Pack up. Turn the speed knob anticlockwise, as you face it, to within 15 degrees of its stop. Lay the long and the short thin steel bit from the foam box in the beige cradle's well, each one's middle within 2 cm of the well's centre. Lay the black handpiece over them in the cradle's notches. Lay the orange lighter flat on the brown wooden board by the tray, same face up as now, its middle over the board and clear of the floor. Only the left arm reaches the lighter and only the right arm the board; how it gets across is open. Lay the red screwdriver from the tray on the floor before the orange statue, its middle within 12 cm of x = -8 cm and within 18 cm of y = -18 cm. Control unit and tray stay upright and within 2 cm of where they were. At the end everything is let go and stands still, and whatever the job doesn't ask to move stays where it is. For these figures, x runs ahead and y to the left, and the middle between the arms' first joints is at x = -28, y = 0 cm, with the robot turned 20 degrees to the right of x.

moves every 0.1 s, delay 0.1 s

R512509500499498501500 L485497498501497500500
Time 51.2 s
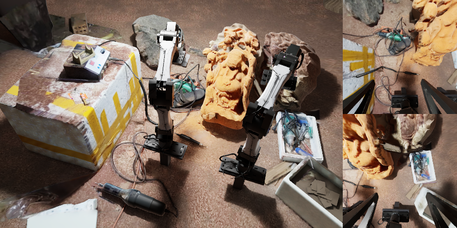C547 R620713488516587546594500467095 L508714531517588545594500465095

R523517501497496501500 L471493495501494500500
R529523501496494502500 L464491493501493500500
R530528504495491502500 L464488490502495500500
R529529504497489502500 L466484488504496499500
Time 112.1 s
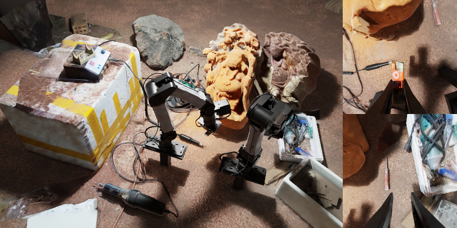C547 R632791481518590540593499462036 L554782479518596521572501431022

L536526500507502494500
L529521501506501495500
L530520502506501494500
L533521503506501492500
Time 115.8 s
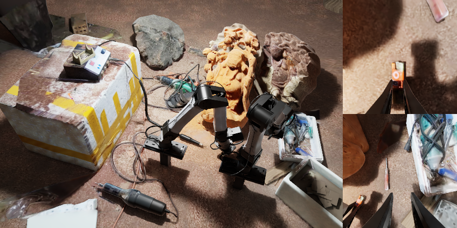C547 R632791481518590540593499462036 L579822476528593524562501422024

L500500500499500500513
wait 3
L497489496500501498500
L495478494500502496500
L489468494499495495500
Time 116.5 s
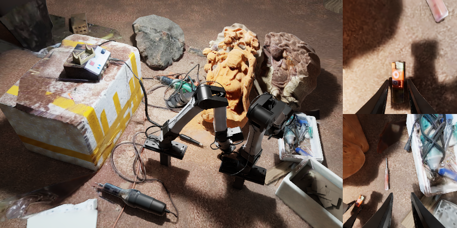C547 R632791481517590540593499462036 L578821476528593524562501422039

L487461493498489494500
L483468493497481495513
L475480495496476497513
L468490498496473499507
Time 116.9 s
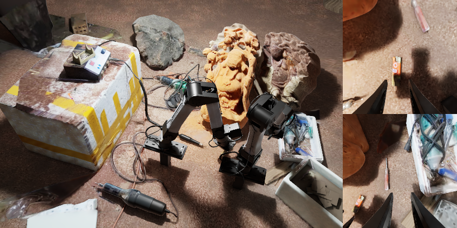C547 R632791481517590540593499462036 L577811474534591524568494427048

L465493500496471500500
L466491501497470498500
L467489501497470497500
L464490502497469497500
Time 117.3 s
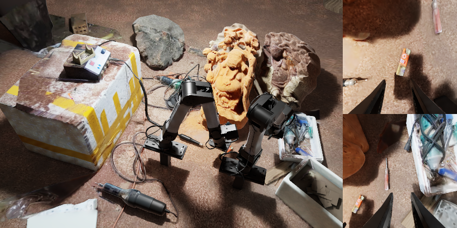C547 R632791481517590540593499462036 L569809472529592527584490447051

L462491503497469498500
L461493505498469498500
L460494506498470498500
L460495507498470499500
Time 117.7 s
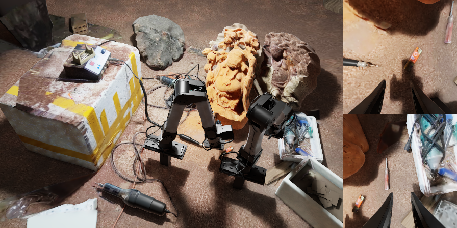C547 R632791481517590540593499462036 L561807472524592530595485472051

L461495509498470499500
R486504499499504502514 L465495510498471499500
R471509498497508504514 L466496512498473500500
R467510496497509504508 L471497511499477501500
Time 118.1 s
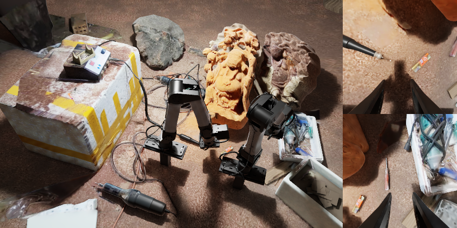C547 R630792481517590539592500461046 L554805473519593532598480497051

R465510495497512504500 L471499512499479502500
R468510494497515503500 L471499512498480502500
R466511494497516504500 L471499513498480502500
R465512492497517504500 L471499514497480502500
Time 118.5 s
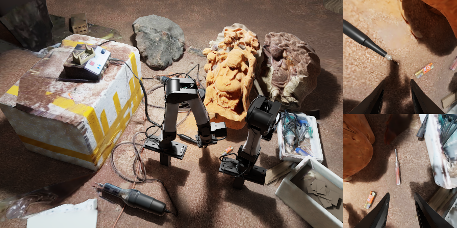C547 R617796480514593534590503456050 L549805477514593533596479517051

R466511491497519504500 L471500514496480502500
R470509492498518503500 L472501512496481502500
R470510490498519503500 L472501511495481502500
R469511488498519503500 L472501511494481502500
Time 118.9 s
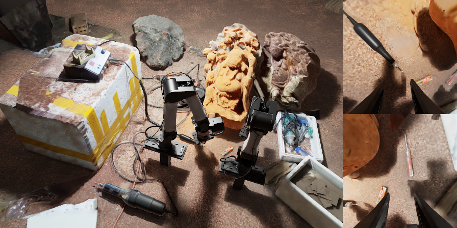C547 R604800479512595529584506447050 L544805482509594532591479536051

R474510489498517503500 L474501510494483502500
R473512489499517503500 L473502509493481502500
R472514488498518503500 L473503509493480502500
R479512489498514502500 L477502505494484503500
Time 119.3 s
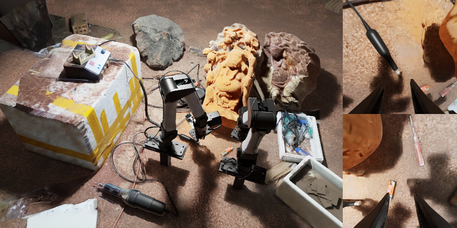C547 R593803477511596526578508438050 L540805488504596529582480553051

R481510491498514501500 L478503504493483502500
R480509495499514501500 L478503504493481502500
R484508495499511500500 L482503503494484502500
R487511498500511499500 L483505502494484502500
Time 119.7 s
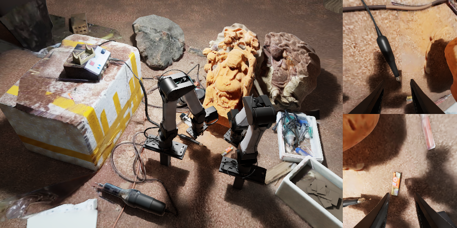C547 R584807474509597521572508432050 L535806492500597525571482568051

R491512503501511498500 L484507502493484502500
R489514503501509498500 L484508503493483501500
R494508506502507498500 L487505501495488501500
R499505509504506498500 L491507498496492501500
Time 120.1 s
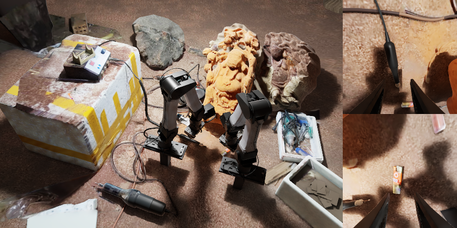C547 R579811472509598517568506427050 L531808494496598520560486579051

R502505509504505498500 L493508498497494500500
R502507506502503497500 L492511498497494501500
R503507505502502497500 L492510498498494500500
R503506505502502497500 L492510497498494501500
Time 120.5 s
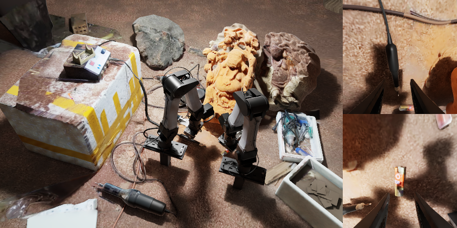C547 R578813473510598518565508424050 L530810495496598518556487582051

R503505505502501497500 L490510497497494501500
R503506504502501497500 L488510496497494501500
R503504504502501497500 L489508496497495501500
R503503503502501497500 L490505494498497502500
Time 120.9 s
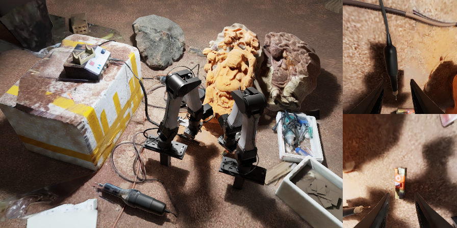C547 R578815474510598518564508424050 L530812496496598518553487584051

R503501503501501497500 L491503493497498502500
R504501501501501497500 L490502492497498502500
R504500501500501496500 L490502492497498503500
R504500500500501496500 L489502492497498503500
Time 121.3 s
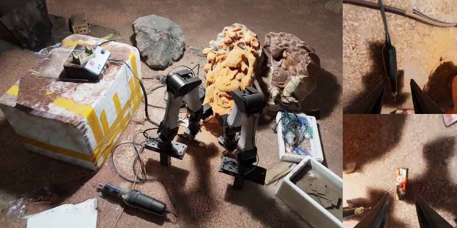C547 R578816475510598519564509424050 L530813496497598518552486584051

R504500500500500497500 L490502492498498503500
R504500499 L491502493498498502500
R503501498 L494501495
R502501498 L497500498
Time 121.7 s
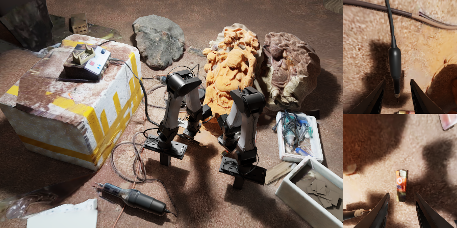C547 R579816475512597520564508423050 L528814495495599516551489585051

R501501498
hold
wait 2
R499506501498501500500 L499502501499499502500
R499511504497502499500 L497505502498499503500
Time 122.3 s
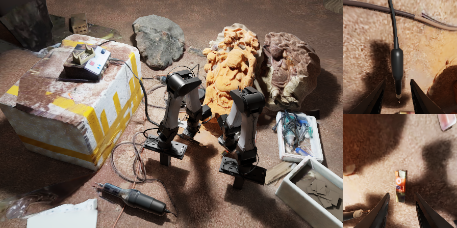C547 R579816475513597520564507423050 L527814494494599515551490586051

R498510506497501499500 L498505503498499503500
R498507508499502500500 L499508504497499504500
R499504508 L502509504497500503500
R500504505500502500500 L502509503498500503500
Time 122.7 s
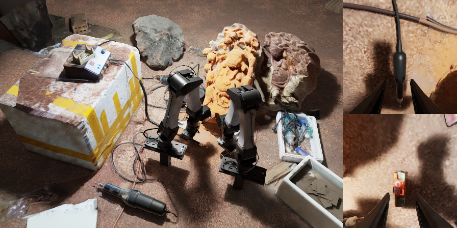C547 R579819475514598515564502423050 L526816494490599513549494587051

R500504504 L502508502498501503500
R499505506500502500500 L502508503498501503500
R500505505 L503508504
R500505505499502500500 L502508503498500502500
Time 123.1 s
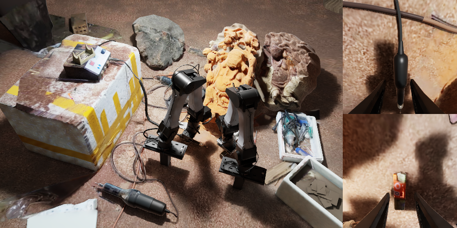C547 R579821475515598513564500423050 L525818494487599510548498587051

R501505505 L501508503498500502500
R501503505 L503506504
R501502503 L504504504
R500500503501502500492 L504502503500501500492
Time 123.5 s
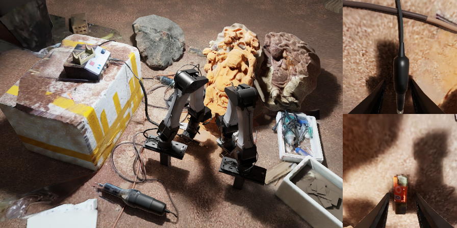C547 R579822476515598511563499422050 L525820494484598508547501588051

R500500503501501500492 L503502502500501500492
R500500503501501500484 L503502502500501500484
R500500502501501500484 L503502502500501501484
R500500502500501500484 L502502502500501500484
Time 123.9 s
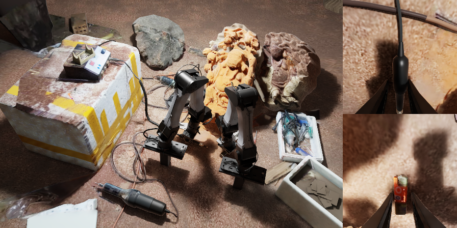C547 R579822476515598511563499422034 L525820495484598508547501588036

R500500502500501500484 L501501501500501500484
R500500501500501500485 L499501500500501500484
R500500499500501500486 L500501500500501500492
R501500498500501500492 L499501499500501500492
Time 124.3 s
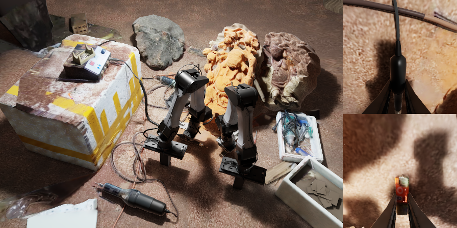C547 R579822477515598512563500422022 L526820495484598508547501588028

R501500498500500500492 L500501499500501500492
R501500498499500500492 L499501499
L499501500
L499501500
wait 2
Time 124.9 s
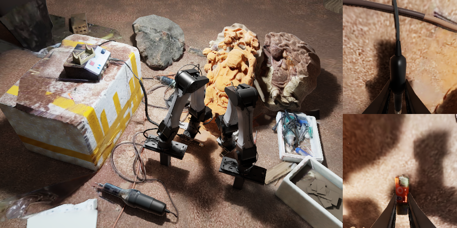C547 R579822477515598512562500422022 L526820495485598508548501588028

hold
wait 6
R502485499 L500480501500502501490
R504469499500501500490 L500460503501503502490
R519458495501503501490 L494439505502508504490
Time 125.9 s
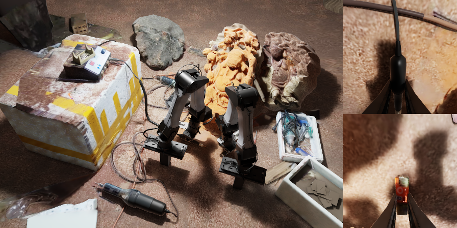C547 R580821476516598511561499421022 L526819495484598508549501587028

R533457491501504501490 L489426508503512505490
R543472479497503500490 L480432506503515509490
R541484474495500500490 L471442503502516513490
R536491476495497500490 L467451501501516516490
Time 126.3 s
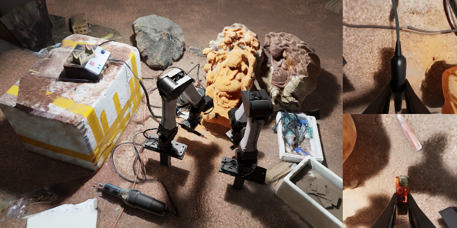C547 R591808474517598513553502415022 L526800498488598514559496581028

R534492481497497500490 L468453504501516515490
R534492485500496500490 L472452509503517513490
R534492487501496500490 L475450512504517512490
R534494486501496499490 L475449514505517511490
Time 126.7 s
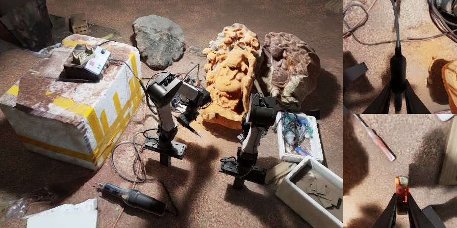C547 R604806465518598507548497412022 L519789498480597516571503570028

R534494487501495499490 L474447515504517511490
R534495487502495498490 L473446517505517511490
R523496495503494499490 L479458513504513510490
R524496496503494498490 L480458513504512509490
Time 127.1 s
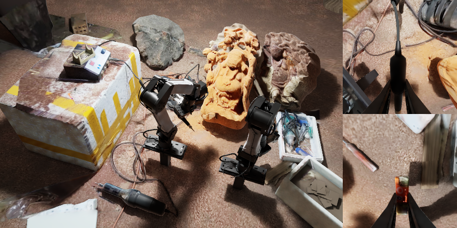C547 R616805457519598503544495410022 L514776502477595521581507559028

R528496495504495497490 L478455513504511509490
R537496491504498496490 L476447518506511508490
R531496498505497496490 L481454516507509506490
R532496502506495496490 L480455514506510507490
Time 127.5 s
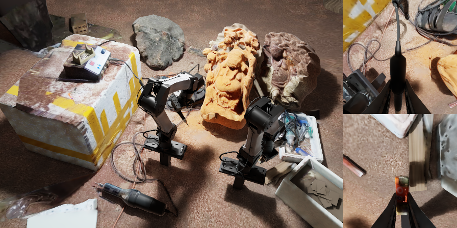C547 R623805450518598501541493409022 L509767505475594523586511550028

R538496503507495495490 L478454513505510508490
R546495500507497494490 L475447516506510508490
R540495505507496493490 L480454514507508506490
R536500510508493493490 L478454513507508507490
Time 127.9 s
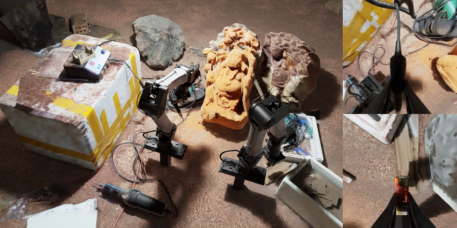C547 R630806444517599501539494408022 L505757509473593525590515542028

R534506512508493493490 L475453511506509507490
R536511511509494494490 L472446514507509508490
R533505513508495493490 L477454512508507506490
R531504516508495491490 L477454511508508507490
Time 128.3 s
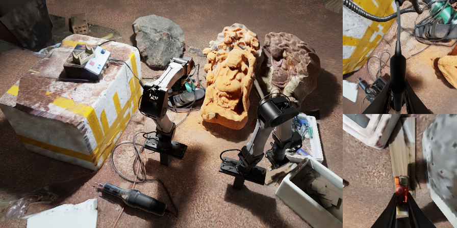C547 R634810442515599503541496409022 L499747512471592527592519534028

R526506517508495491490 L474454509507508508490
R521512514507496492490 L470446512508509509490
R519508513506497493490 L477454510508507508490
R518502513506498493490 L475456509508508509490
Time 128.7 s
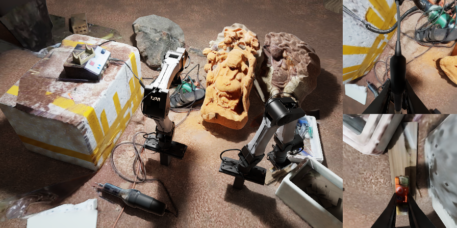C547 R637814443516598505544498410022 L493737515470590530594522527028

R517497512506498493490 L473456509506509510490
R514496511506498494490 L468450511507508511490
R512497510505498495490 L476456510508507509490
R511500510504498497490 L476457509508508510490
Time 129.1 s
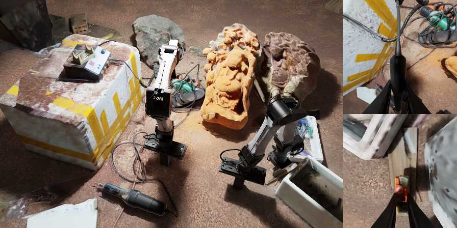C547 R639815444519598507544498410022 L486728517467588533594528520028

R509504508503499499490 L472457508507508511490
R507507506502499501490 L467450510507508512490
R507505506 L475456509508507510490
R508501506 L475457509508508510490
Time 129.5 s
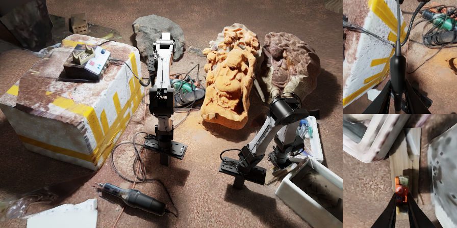C547 R639816445518598508545499411022 L479721519463586535593534514028

R508498505 L473457508508508511490
R508498505 L467451509508508512490
R508498505 L476456509510507510490
R508498504 L476456509510508510490
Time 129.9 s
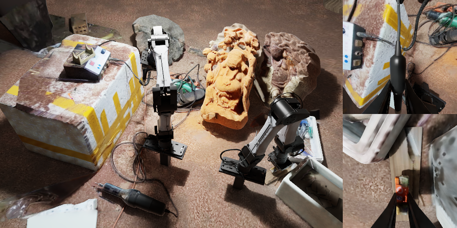C547 R640817445517598509545500411022 L469712521458583537590543506028

R507498504 L474455508509508510490
R503499502 L467449510510508512490
L476454509511507511490
L476456508511508511490
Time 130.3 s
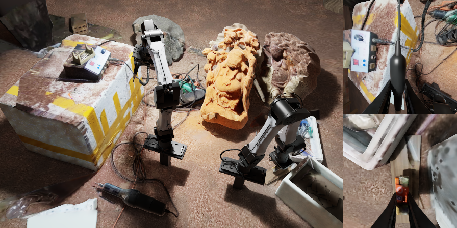C547 R641816446519598510545500411022 L460704522455580538587549500028

L473454510511508512490
L464448511512508514490
L473453511513507513490
L473452511513509514490
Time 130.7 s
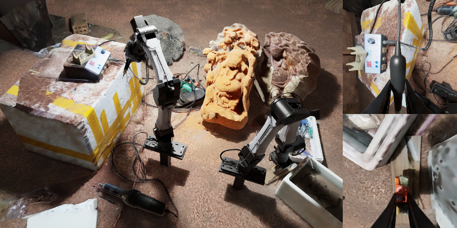C547 R641816447519598510545501411022 L451699522452578539583555493028

L471450511513510515490
L463445513514510517490
L471450512514508515490
L472451514514510516490
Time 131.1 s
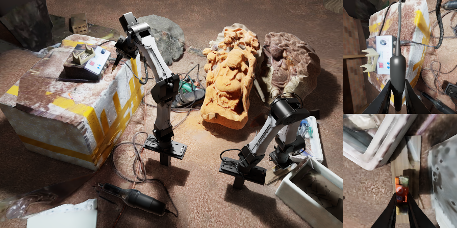C547 R641816447519598510545501411022 L441694523449575542579560488028

L469450514513511517490
L461446514514512519490
L470449514514510518490
L471452515513512519490
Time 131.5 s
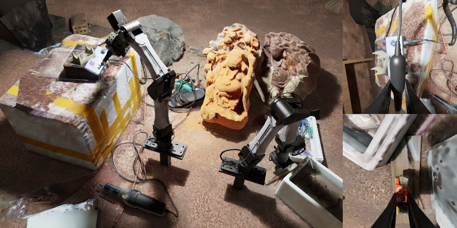C547 R641816447519598510545501411022 L430690524448572546574565482028

L469452516513514519490
L461449517513515521490
L468451515514512520490
L471454517513513519490
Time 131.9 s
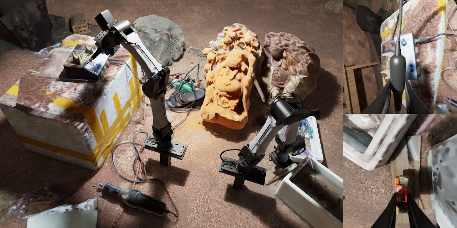C547 R641816447519598510545501411022 L419688526448568551567570475028

L471455518513514519490
L466454519513513520490
L470457516512511519490
L478460517512509517490
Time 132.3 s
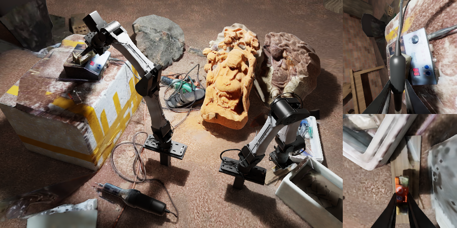C547 R641816447519598510545501411022 L408687529449565557559574469028

L485458516513508516490
L487457514513506515490
L487457513513505514490
L489458511513504514490
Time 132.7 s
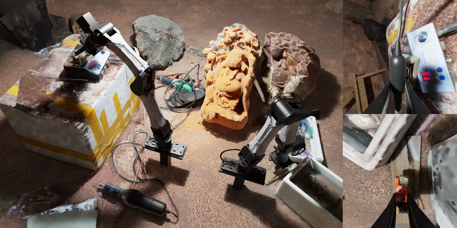C547 R641816447519598510545501411022 L402689533450563560555576466028

L492460509512503513490
L493461508512503512490
L492462509512503512490
L490462509512503512490
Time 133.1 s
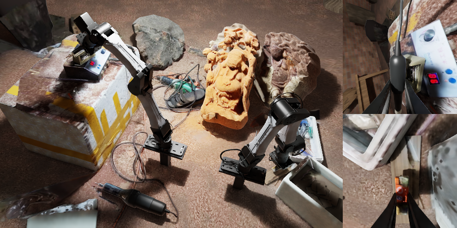C547 R641816447519598510545501411022 L399689534450561561553577465028

L493460507512502512490
L496457506512502512490
L500456505512502512490
L501457504512502511490
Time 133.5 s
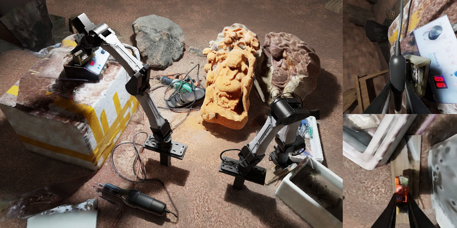C547 R641816446519598510545501411022 L397690535450561562552578465028

L502460503511502510490
L502460503511501510490
L502464502510501509490
L500475502508500507490
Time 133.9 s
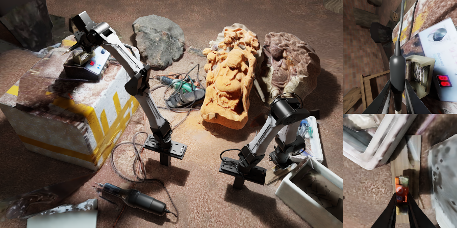C547 R641816446519598510545501411022 L397685536449556565548581468028

L501480501506500505490
L502484499505499504490
L503486499503499503490
L503490498502499502490
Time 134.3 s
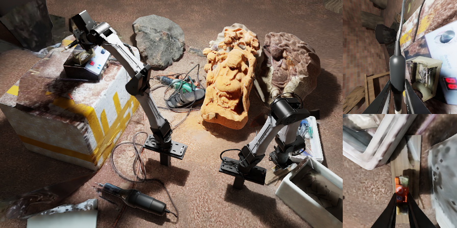C547 R641816446519598510545501411022 L396681537447551568545584472028

L502495499
hold
L500502500
L500502500
